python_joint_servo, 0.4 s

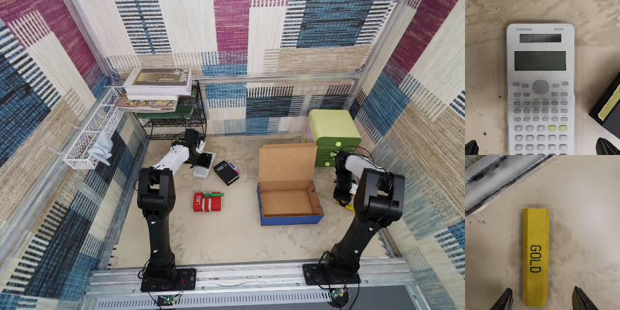R joints -16 110 75 -64 20 109, 278 -451 45, -25 -29 -92, -82 57 5, 51. L joints -9 124 101 -42 3 7, 506 214 71, 38 -11 -92, -28 -96 0, 93. Camera -109 46 883, 63 0 -78, -3 -100 -3
right.servo_j([-0.287, 1.913, 1.302, -1.110, 0.350, 1.907])
right.gripper.move(0.051)
left.servo_j([-0.159, 2.162, 1.755, -0.739, 0.045, 0.114])
left.gripper.move(0.093)

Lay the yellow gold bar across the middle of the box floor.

right.servo_j([-0.311, 1.944, 1.229, -0.981, 0.354, 1.896])
right.gripper.move(0.052)
